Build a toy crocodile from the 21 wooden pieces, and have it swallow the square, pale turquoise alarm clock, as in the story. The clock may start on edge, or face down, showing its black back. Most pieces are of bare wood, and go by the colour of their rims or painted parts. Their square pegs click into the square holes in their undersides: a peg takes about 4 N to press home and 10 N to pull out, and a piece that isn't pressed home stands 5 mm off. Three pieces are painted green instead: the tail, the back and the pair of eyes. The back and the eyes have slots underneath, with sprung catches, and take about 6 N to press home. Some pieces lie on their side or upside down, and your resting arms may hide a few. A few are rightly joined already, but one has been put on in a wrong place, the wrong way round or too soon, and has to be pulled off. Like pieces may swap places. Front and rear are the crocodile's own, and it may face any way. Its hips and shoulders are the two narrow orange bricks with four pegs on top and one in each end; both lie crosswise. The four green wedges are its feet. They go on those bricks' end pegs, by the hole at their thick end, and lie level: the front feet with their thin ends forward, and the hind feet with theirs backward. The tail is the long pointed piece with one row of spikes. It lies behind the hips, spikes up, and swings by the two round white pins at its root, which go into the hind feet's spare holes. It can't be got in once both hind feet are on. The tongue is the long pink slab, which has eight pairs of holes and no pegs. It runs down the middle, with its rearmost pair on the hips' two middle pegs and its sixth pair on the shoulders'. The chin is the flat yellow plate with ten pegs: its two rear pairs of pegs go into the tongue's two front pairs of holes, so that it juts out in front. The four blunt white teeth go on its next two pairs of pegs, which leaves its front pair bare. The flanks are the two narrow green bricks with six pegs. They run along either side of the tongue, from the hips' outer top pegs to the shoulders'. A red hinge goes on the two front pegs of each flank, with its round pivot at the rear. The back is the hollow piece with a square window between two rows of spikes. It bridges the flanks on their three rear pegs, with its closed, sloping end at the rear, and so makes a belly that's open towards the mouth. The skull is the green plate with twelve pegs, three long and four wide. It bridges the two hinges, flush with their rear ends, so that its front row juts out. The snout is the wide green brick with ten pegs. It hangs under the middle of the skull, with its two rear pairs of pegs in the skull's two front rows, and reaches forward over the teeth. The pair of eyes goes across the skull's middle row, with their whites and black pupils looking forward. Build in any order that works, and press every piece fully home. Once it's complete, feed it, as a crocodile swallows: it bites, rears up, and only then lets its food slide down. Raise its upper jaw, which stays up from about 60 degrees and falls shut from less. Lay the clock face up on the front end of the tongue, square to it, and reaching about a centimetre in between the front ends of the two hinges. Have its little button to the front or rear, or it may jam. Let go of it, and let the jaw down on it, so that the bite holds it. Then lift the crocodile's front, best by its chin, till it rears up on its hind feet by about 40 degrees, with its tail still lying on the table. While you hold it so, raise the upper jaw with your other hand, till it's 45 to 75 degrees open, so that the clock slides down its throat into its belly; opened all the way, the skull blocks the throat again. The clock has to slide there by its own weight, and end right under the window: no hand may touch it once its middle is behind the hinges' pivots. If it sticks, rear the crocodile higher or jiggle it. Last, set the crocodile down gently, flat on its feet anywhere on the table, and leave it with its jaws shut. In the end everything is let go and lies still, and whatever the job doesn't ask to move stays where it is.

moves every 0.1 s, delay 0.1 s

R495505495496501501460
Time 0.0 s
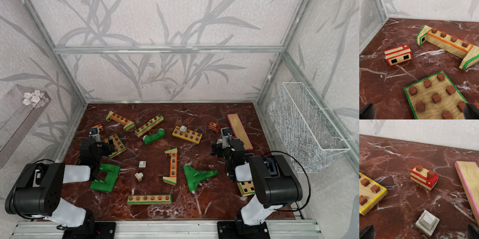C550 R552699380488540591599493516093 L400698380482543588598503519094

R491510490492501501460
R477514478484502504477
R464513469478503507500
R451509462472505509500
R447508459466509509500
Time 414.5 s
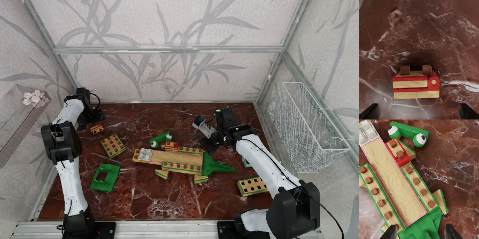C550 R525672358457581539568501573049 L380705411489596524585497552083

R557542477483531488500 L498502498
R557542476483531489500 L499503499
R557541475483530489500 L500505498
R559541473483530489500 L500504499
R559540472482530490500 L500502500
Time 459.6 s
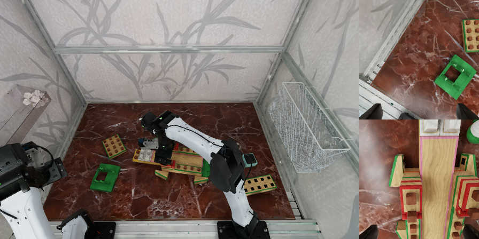C550 R483684349496600507516494598087 L384658318472584547585499553078

R444520494500501516500 L484479472501483502500
R440524496500501517500 L485477470501484502500
R451526498499501514500 L492485479500491501500
R451528496498501514500 L499493490
R449531494497500515500 L502501499499503499500
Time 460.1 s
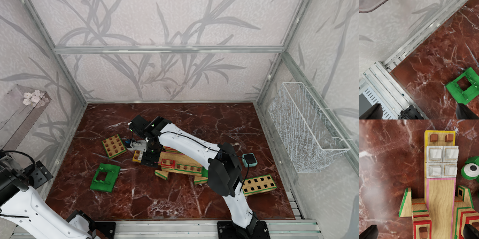C550 R467682347480597514518489598087 L377649308458581541569500572078

R446531493497500516500 L502502500499503499500
R442531491497499518500
R439531492497498520500
R443532493497498519500
R441531493497497519500
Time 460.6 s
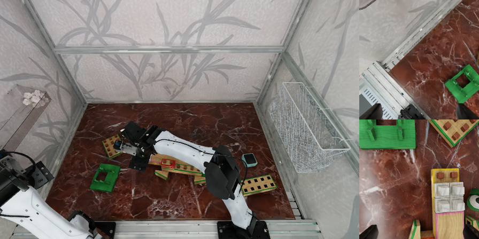C550 R452683344462591518519489598087 L378649308460581542571500570078

R439532492497497520500
R442533492496496518500
R443537489495496516500
R444538489494496515500
R447538488494496513500
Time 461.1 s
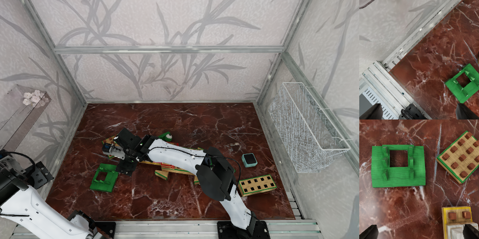C550 R437685343445581518519491598087 L378650308460582541572500570078

R460533491494496510500
R464528494495497509500
R465524496496497509500
R465524497496497509500
R468529495496496507500
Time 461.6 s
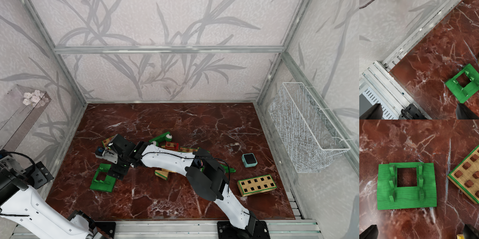C550 R426690341437576516519495598087 L378650308460582541572500570078

R472531493496496506500
R474530494496496505500
R475528494496496505500
R476527495496496505500
R477529494496496505500
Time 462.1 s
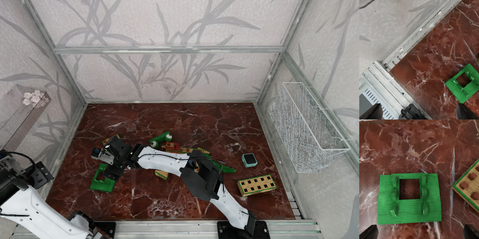C550 R420692340433573516519496598087 L378650308460582541572500570078

R479529494496496504500
R481529494496496503500
R484527494496497503500
R485527494497497503500
R486527494497497502500
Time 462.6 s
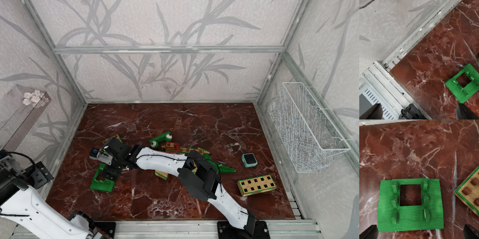C550 R418692340432572515518497598087 L378650308460582541572500570078

R487528494497496502500
R490527495497497501500
R493520497497498501500
R496509499
R498501499
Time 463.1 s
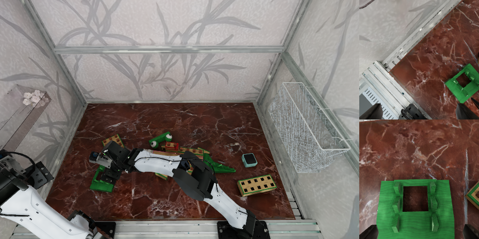C550 R415699339431571512516499599087 L378650308460582541572500570078

hold
hold
R503502500
R503502500
R503502500
R502502500
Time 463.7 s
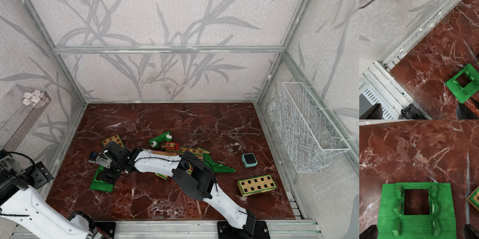C550 R414699339429570511515500599087 L378650308460582541572500570078

R502501500
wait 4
R499503500
R496506499
R491512499
R486519498500499499500
R482523499
R481523500
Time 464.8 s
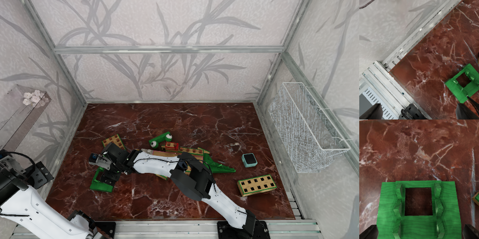C550 R413703338430571510515501599087 L378650308460582541572500570078

R484517502
R485511503
R487505504501501503500
R488501504502501503500
R490499503502501503500
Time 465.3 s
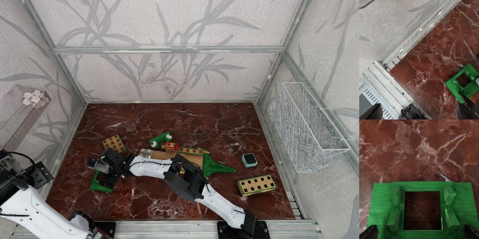C550 R410711338432573508514502599087 L378650308460582541572500570078

R491498504502501503500
R492498503502501503500
R492498504502501503500
R492498504502501502500
R493499503
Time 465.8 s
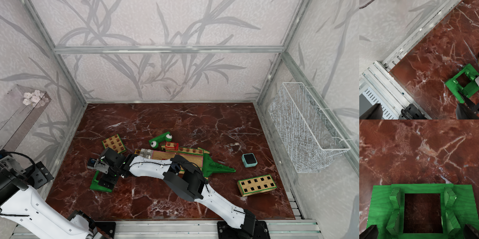C550 R409711338431572508514502599087 L378650308460582541572500570078

R493498503502501502460
R496499502501501501460
R497496501501500501460
R499494500500500500460
R501484500500500500460
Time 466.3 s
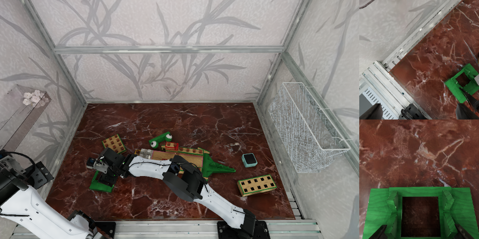C550 R408711338431571510515501599066 L378650308460582541572500570078

R502475500500500499460
R515461502
R527447504501499499490
R542436505501499498490
R533436506
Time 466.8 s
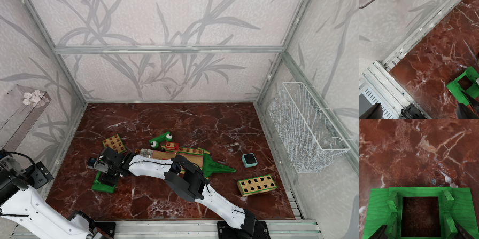C550 R412708337435576508515503599066 L378650308460582541572500570078

R537430510503498503490
R542434509502497502490
R553439504501496499490
R558438505501496499490
R560437505501496501490
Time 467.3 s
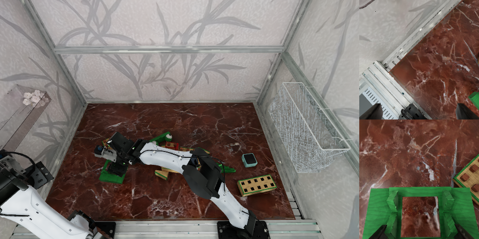C550 R424691341436576510517501599066 L378650308460582541572500570078

R558450504501496502490
R556465502500495502490
R552478500500495501490
R550485499500494501490
R549485498500495502490
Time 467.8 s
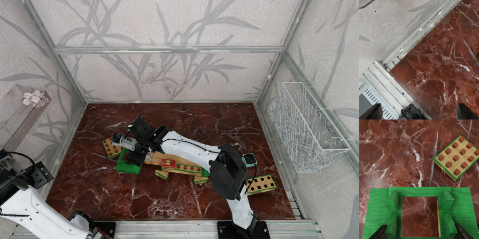C550 R447678346438577511518500598066 L378650308460582541572500570078

R549483498500495504490
R534480497501495505490
R533480497501494505490
R536482496501494505490
R545486495500495504490
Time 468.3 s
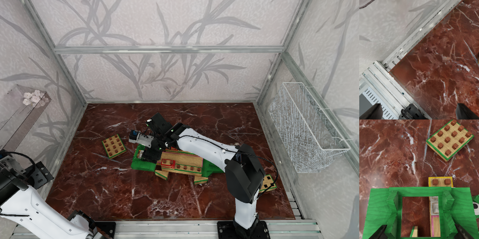C550 R462677348438578510517501598066 L378650308460582541572500570078

R536485496501496504490
R534483495501495505490
R536485494501494506490
R544488493500494505490
R535487494500496505490
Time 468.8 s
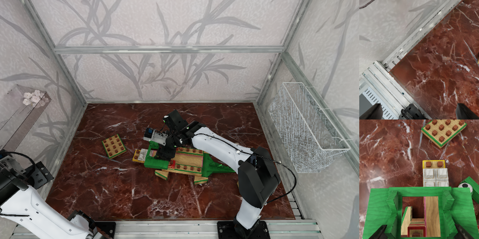C550 R476677351437577510518502598066 L378650308460582541572500570078

R534486493501495505490
R535487492501494506490
R542490490500494506490
R548493495501496506490
R545495495502495507490
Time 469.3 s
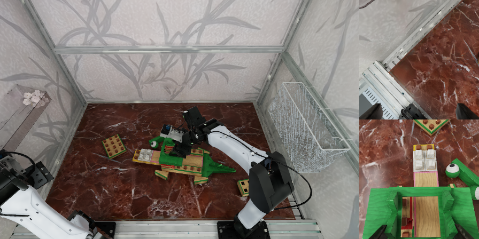C550 R492676354436576511520502598066 L378650308460582541572500570078

R542498493502494507490
R535505491502494506490
R527508489502494506490
R520509487502494505490
R514505489503494506490
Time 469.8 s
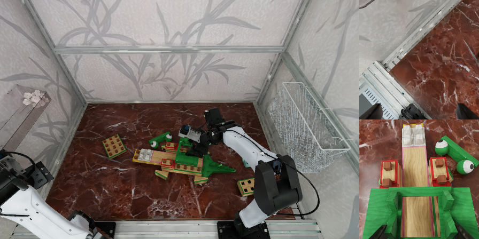C550 R509682357435575512521503598066 L378650308460582541572500570078

R511500492504495506490
R506496492503495506490
R502496491503496506490
R499498490502496506490
R499501489501496505490
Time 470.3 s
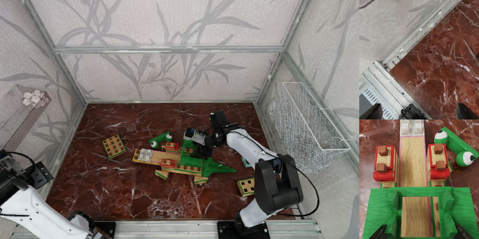C550 R513686357434574513520501598066 L378650308460582541572500570078

R499500491501497505490
R499500492501497505490
R500502491500497505490
R500501491500497505490
R500499491499497505490
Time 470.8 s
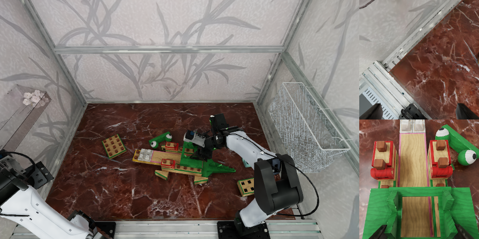C550 R513689357434574514519499598066 L378650308460582541572500570078

R499497491499497505490
R499497490499497505490
R499497490498497505490
R499497490498497505490
R499497491499497504490
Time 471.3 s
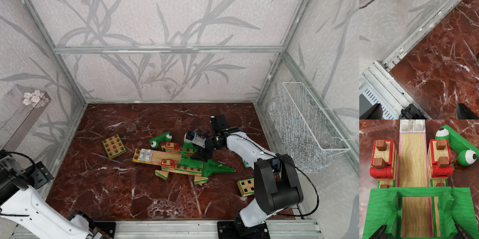C550 R513689357433573514519499598066 L378650308460582541572500570078

R499497492499498503490
R499497494
R500495497
R500495499
R501496500
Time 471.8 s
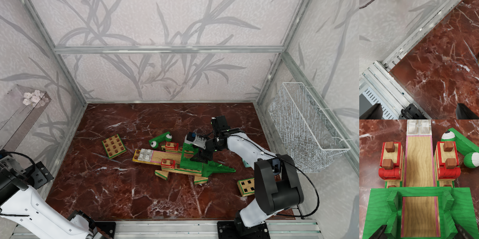C550 R513689354430571511516501599066 L378650308460582541572500570078

hold
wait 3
R501503501
R501506501
R501507501
R502510500
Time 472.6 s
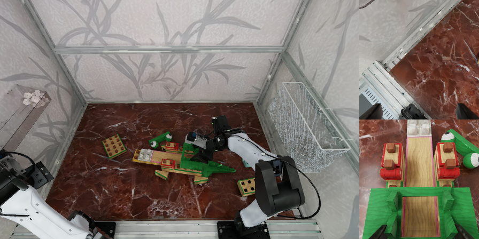C550 R513689354430571511517501599066 L378650308460582541572500570078

R502511501500500499490
R502510502
R501508502
R501507502
R500508502
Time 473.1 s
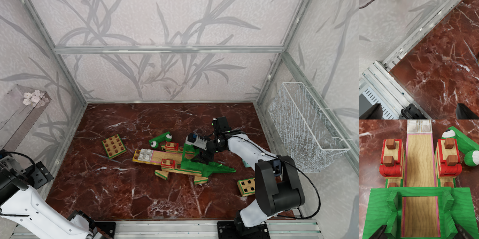C550 R513690354430571511517501599066 L378650308460582541572500570078

R500507502
R500507502
R500507501
R501506500
R501504500
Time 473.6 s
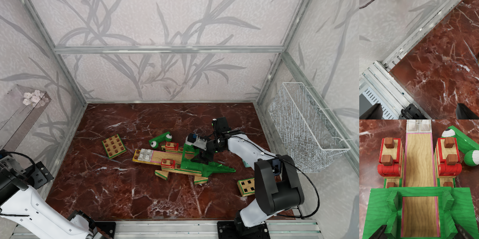C550 R513691354430571511517501599066 L378650308460582541572500570078

R500502501
hold
hold
hold
hold
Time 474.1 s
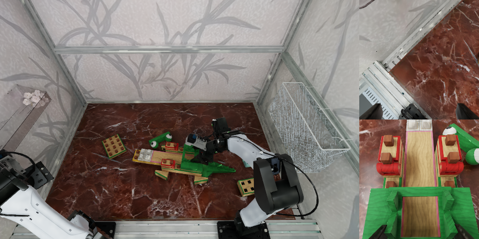C550 R513692354430571511516501599066 L378650308460582541572500570078

R500501500
R500503500
R500504500
R500506500499501499490
R500507499
R499507499
R499506499
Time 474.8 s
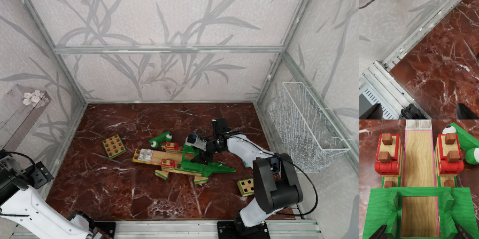C550 R513693354431571511517501599066 L378650308460582541572500570078

R500505500
R500503500
R500502500
R500503500
R500503500
R500502501
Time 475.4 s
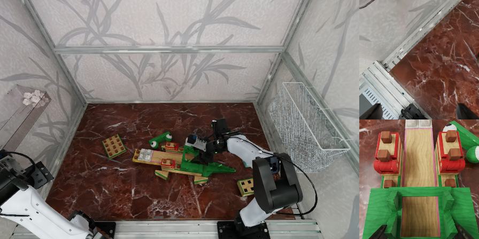C550 R513693354431571511517502599066 L378650308460582541572500570078

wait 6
R504508497498500497490
R507515493495501495490
R517535482488502487490
R528555472481503480490
R524546480487502483490
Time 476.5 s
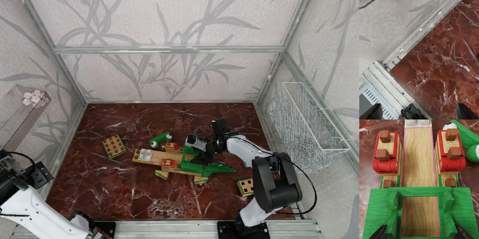C550 R513694354431572511517502598066 L378650308460582541572500570078

R520536489493501486490
R519533489493502486490
R519535488492502486490
R520539477484504486490
R521541468477505486490
R521541468477505486490
R521541469478505486490
R514527481486503491490
R508514492494501495490
R505511495495501497490
R503507497496501499490
R503508496496501499490
R504508496496501498490
R504509496496501498490
R504509496496501498490
R504509496496501498490
R504509496496501498490
R504509496496501498490
R504509497496501498490
R504509496496501498490
R504509496496501498490
R504509496496501498490
R504509496496501498490
R504509496496501498490
R504509496496501498514
R504509497496501498507
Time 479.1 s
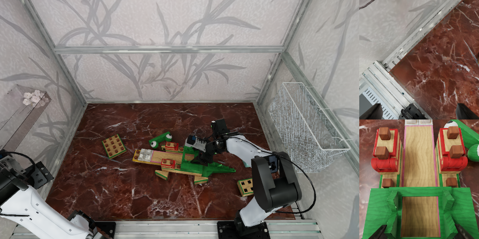C550 R513695354431572511517501599066 L378650308460582541572500570078

R504509496496501498506
R502502495497500499500
R502502494496500499500
R502502494496500499500
R502502495497500499500
R505509491495501496500
R509516487492501494500
R516528479488502488500
R523541472484503483500
R522540472484503484500
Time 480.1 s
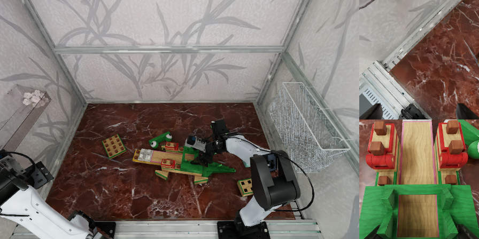C550 R514697355432573511517501599073 L378650308460582541572500570078

R522539472484504484500
R512519483491502492500
R502499494498501499500
R499494496499500501500
R497490499500500502500
R498491499
R498491499
R498491499
R498491499
R498492499
R498492500
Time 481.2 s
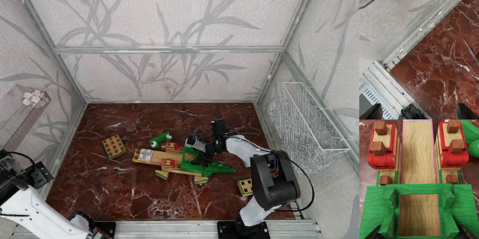C550 R514696354432573510517503598073 L378650308460582541572500570078

R498493502503499502500
R498493504504499502500
R497493505504499502500
R498494505504499502500
R498494505504499502500
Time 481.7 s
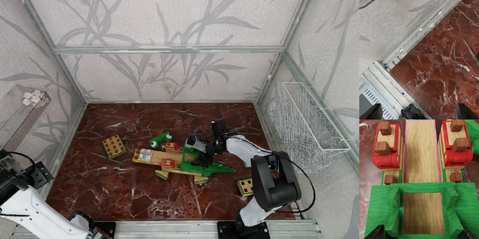C550 R514696353433573509518504598073 L378650308460582541572500570078

R498495504503499502500
R498496504503499502500
R498497504
R498497503
R499498502
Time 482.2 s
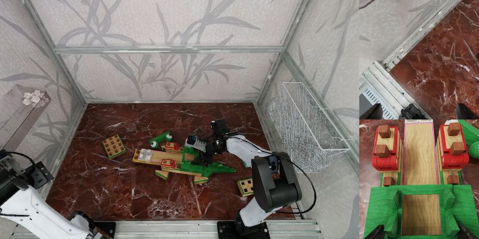C550 R514695354432573510518503598073 L378650308460582541572500570078

hold
hold
hold
hold
R500501500500500499512
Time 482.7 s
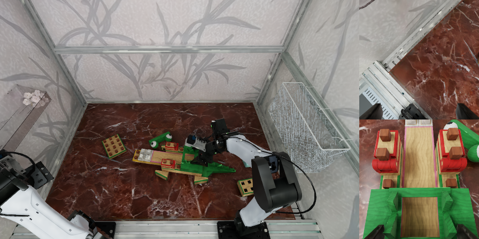C550 R513694354431572511517502599073 L378650308460582541572500570078

R500501500500500499512
R500501500500501499507
hold
hold
R501502500
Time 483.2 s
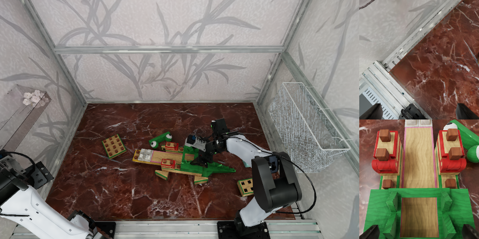C550 R513694354431572511517501599084 L378650308460582541572500570078

R503499498498501499500
R505497496
R510490494497501499500
R513484493497500498500
R524480490499501494500
R533480486501500489500
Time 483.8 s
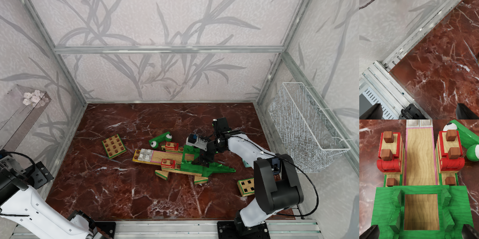C550 R515691354432572511517502598084 L378650308460582541572500570078

R541493479502500482500
R545504475503499477500
R537512478501499480500
R538519475500498478500
R541523472499497475500
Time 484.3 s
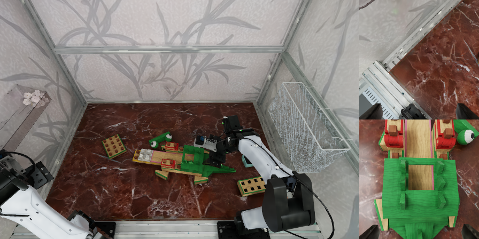C550 R527685349445581518517491598084 L378650308460582541572500570078

R545523470498496472500
R546521470498496471500
R546520470497495470500
R546521469496494470500
R547520469495493469500
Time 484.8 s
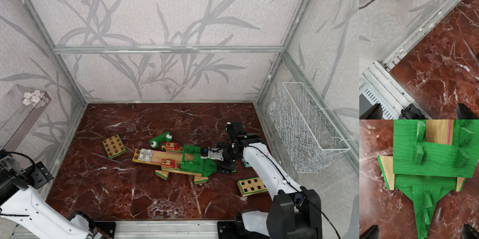C550 R539689342467592519510483598084 L378650308460582541572500570078

R546519469494493469500
R547518468492492470500
R547517468491491470500
R546517467490490472500
R542516468490491475500
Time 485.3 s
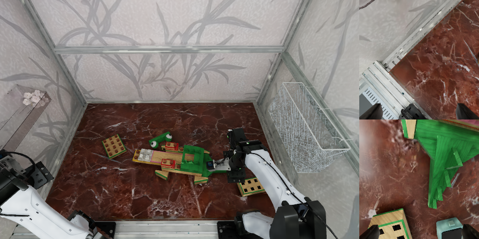C550 R554694333499599515496485599084 L378650308460582541572500570078

R535513472490492480500
R530513476491494484500
R526514480492495487500
R523515481492496489500
R519513485493497491500
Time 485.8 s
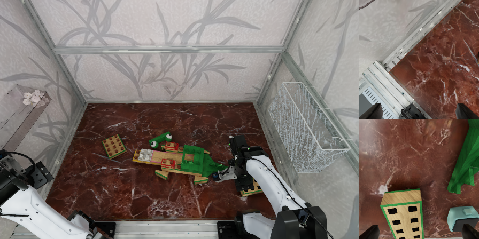C550 R563698327516598510486492599084 L378650308460582541572500570078

R517511488495497492500
R515510488495498493500
R515510488495498493500
R514510488495498493500
R514510488495498493500
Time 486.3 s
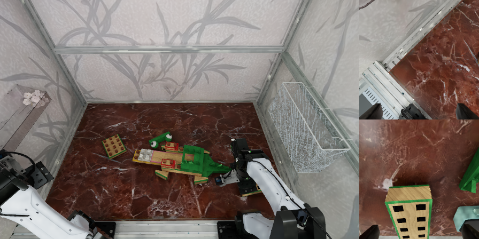C550 R567700325521598508484495599084 L378650308460582541572500570078

R512508489495498494500
R510506490496499495500
R508505491496499496500
R507505490495500496500
R507505490495500496500
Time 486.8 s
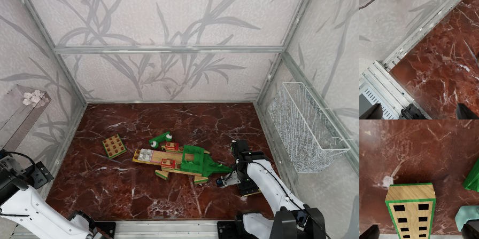C550 R568701324523597508482496598084 L378650308460582541572500570078

R507505490495500496500
R506505490495500497500
R505503492496500498500
R503502494497500499500
R501501496
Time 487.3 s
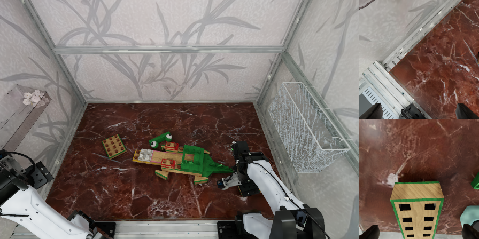C550 R570702323525597506482499598084 L378650308460582541572500570078

R500501498
hold
hold
hold
hold
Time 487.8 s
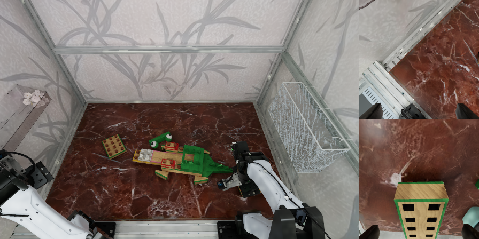C550 R570703322526597504482500598084 L378650308460582541572500570078

R501504501
R503508501
R506516502500500499500
R507520505
R505515508
R504513510504499500500
R503513510504499500500
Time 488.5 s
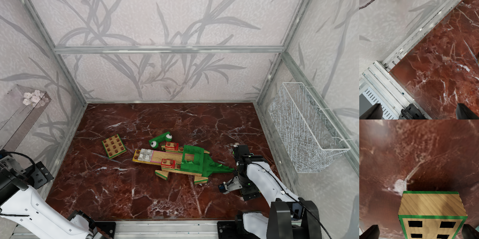C550 R572708320526596500483504598084 L378650308460582541572500570078

R504515508
R502510509503500500500
R502507510504500500500
R501506509504500500500
R502508507503500500500
